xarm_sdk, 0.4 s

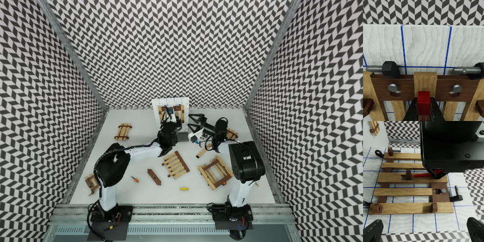R 428 -102 229, 49 87 8, -9 -4 99, 92. L 465 6 262, 100 8 2, 8 -100 1, 11. Camera -113 -59 887, 63 1 -77, 0 -100 -1
right.set_servo_cartesian([428.1, -101.6, 229.5, 85.5, 3.7, 150.6])
right.set_gripper_position(850)
left.set_servo_cartesian([465.0, 5.6, 261.6, 36.7, -88.9, 147.7])
left.set_gripper_position(106)

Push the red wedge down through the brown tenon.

right.set_servo_cartesian([428.1, -101.6, 229.5, 85.5, 3.6, 150.5])
left.set_servo_cartesian([466.5, 4.2, 250.6, -80.2, -89.5, 264.5])
left.set_gripper_position(0)
